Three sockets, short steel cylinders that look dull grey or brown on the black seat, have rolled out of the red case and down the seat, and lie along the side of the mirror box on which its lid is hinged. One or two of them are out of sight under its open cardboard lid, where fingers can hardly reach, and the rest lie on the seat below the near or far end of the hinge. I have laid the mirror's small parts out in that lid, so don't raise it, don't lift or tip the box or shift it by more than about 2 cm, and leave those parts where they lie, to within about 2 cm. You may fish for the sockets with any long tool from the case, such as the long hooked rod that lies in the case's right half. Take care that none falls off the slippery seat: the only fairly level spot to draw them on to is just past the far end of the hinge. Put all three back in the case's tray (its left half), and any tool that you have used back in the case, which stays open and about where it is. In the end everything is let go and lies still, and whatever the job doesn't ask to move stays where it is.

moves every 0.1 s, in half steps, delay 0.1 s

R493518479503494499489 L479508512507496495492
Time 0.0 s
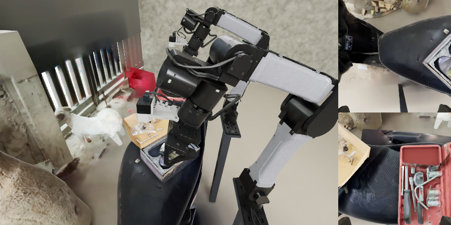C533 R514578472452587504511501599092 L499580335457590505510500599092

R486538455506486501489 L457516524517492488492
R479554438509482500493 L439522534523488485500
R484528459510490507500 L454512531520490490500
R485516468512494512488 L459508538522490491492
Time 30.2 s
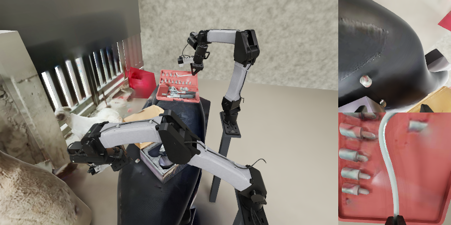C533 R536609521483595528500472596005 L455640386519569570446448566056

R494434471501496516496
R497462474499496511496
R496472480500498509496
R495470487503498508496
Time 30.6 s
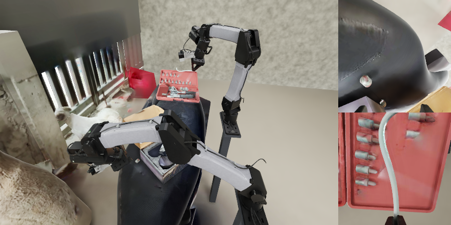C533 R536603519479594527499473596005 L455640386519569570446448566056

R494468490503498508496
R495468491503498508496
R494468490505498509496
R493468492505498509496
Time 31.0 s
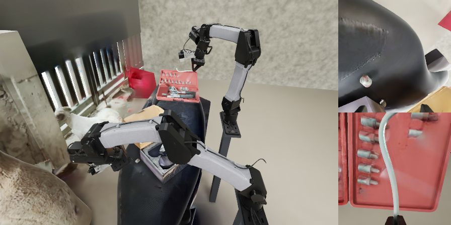C533 R536603518480594526499474596005 L455640386519569570446448566056

R492468494505498509496
R492468494505498509496
R492468494505498509496
R492468494505498509496
R492468494505498509496
R492468494505498509496
R494472495505498509496
R496480494503498508496
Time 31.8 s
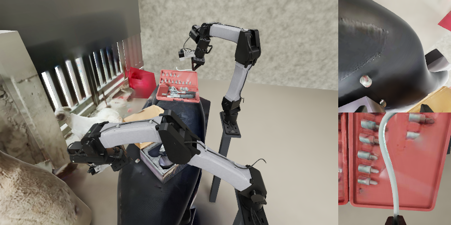C533 R535601518478594526499473596005 L455640386519569570446448566056

R499486493
R500492496
R499492497
R499492497
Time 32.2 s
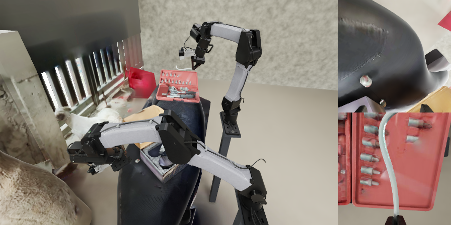C533 R535600518476593526499473596005 L455640386519569570446448566056

R501492498
R500492500
R500492500
R500492500
R477488480499498506496 L502474487501500503500
R452482461497496512496 L503448477500498504500
R433478445494494517496 L505422467501498507500
R448480457495498515496 L504422469501498507500
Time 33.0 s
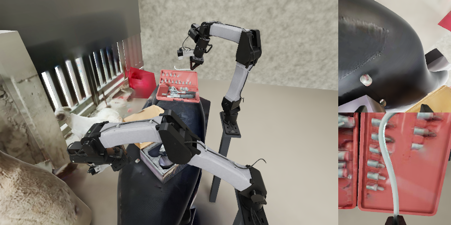C533 R531600514474593525497474597005 L455638386519569570445449566056

R453478455493500514496 L500410473504498515496
R451476449490500515496 L500406482506498521500
R440476435489498517496 L502400487506498525500
R456482449491500513496 L503422490506498521500
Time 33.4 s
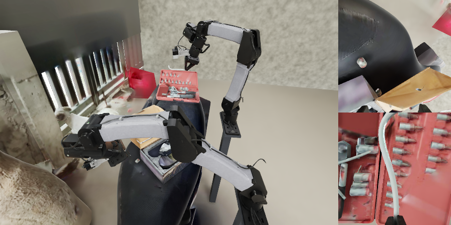C533 R522597507467592520496477597005 L454627382512570571448444564052

R459482447489500513496 L500430496506496523495
R459480442487500514496 L494438499509494527495
R451476427486496515496 L490434502511492532500
R464480442488498512496 L481440502510492529500
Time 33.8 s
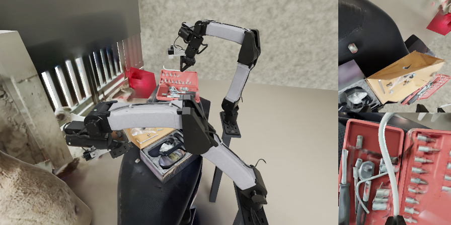C533 R516596499463592515495482598005 L457617382507569572451439563048

R467482439488498512496 L483432503510494534500
R468482433486498511496 L488432505512494535500
R462482419483494512496 L496430507513494537500
R473482438488496510496 L490438506510496534500
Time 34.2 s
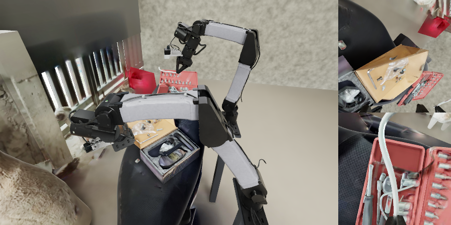C533 R509594487458591506491489599005 L459608382496566575456431558048

R474484438487498509496 L494434513513498537494
R475484432487496509496 L500436518513500537494
R471484414484492510496 L512438521515500538500
R478484436488494510496 L500440518511500537500
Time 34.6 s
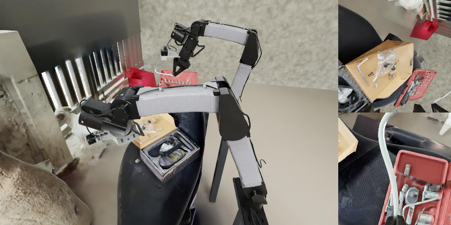C533 R505594478456590499488495599005 L461601382488563577463425555042

R483486436487494509496 L506438525512502539500
R482488431487494509496 L514442531513504542500
R479492412485490508496 L528444534515506543500
R482494433488492507496 L515444529513506537500
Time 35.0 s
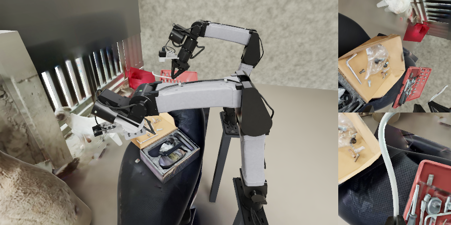C533 R503592467455589491482501598005 L466595384479557579472419551042

R485498435488492507496 L515442529514506540500
R487500431488492507496 L523448531515508543500
R488502412486488506496 L541456534515508543500
R489502432488490507496 L525452530513508537500
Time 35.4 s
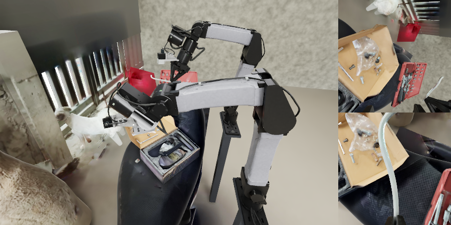C533 R502592453456588482475508596005 L474591387474550583484413547042

R492504434487492505496 L526450528515508543500
R497506429487492505496 L533456527516510544500
R499506411484488505496 L555468529516512544500
R498504432487490505496 L536460527515510538500
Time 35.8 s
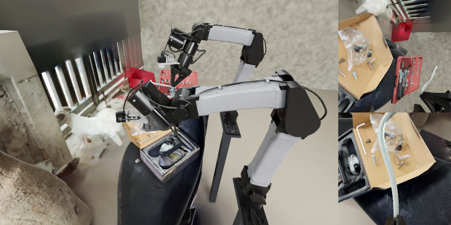C533 R503592441459587473469514594005 L483589390471542586496410543042

R500502436487492505496 L537456525516510541500
R504504428485490504496 L543462521516510544500
R510506416483488503496 L559474520517512542500
R507504432485490504496 L544468519516510539500
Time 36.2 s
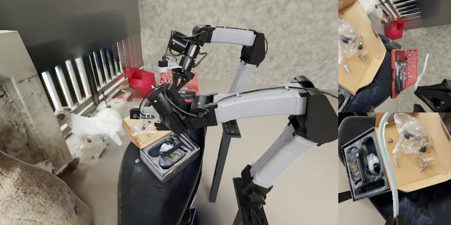C533 R505593430462586466462520591005 L493589392471534590508408537042

R505502445487494503496 L516460517512508535500
R503502453489494504496 L496462513509504527500
R506502452489494504496 L488468510506502521500
R505504458491494505496 L491474509505502518500
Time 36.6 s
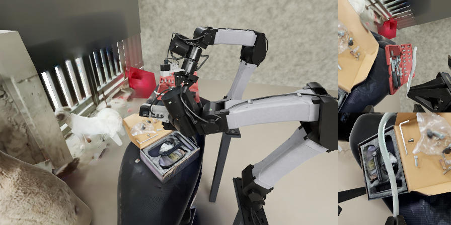C533 R508593421466585460458525587005 L498587393471527592517407533042

R503502466491496505496 L491478509505502518500
R501502471493496505496 L491478509503502517500
R497502474493496505496 L494478508504502515500
R497502474493496505496 L494480508504502515500
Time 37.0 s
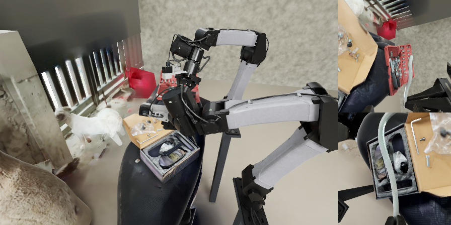C533 R510593417468584457457527586005 L498587393470527592518407533042

R497504474493496505496 L494480508504502515500
R499504475494496504496 L494480508504502515500
R497504479496496505496 L494480508504502515500
R495502484495498506496 L494480508504502515500
